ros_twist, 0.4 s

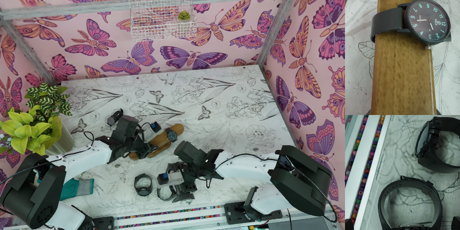R 103 -15 57, -21 64 -74, 97 22 -8, 92. L 286 42 71, 29 -59 -75, -90 -44 0, 49. Camera -87 -17 865, 54 -4 -84, -10 -99 -2

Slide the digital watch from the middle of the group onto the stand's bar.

right_twist: {linear: {x: -0.004, y: 0.015, z: -0.039}, angular: {x: 0.00, y: 0.00, z: 0.00}}
right_gripper: {position: 0.092}
left_twist: {linear: {x: 0.000, y: 0.000, z: 0.000}, angular: {x: 0.00, y: 0.00, z: 0.00}}
left_gripper: {position: 0.044}
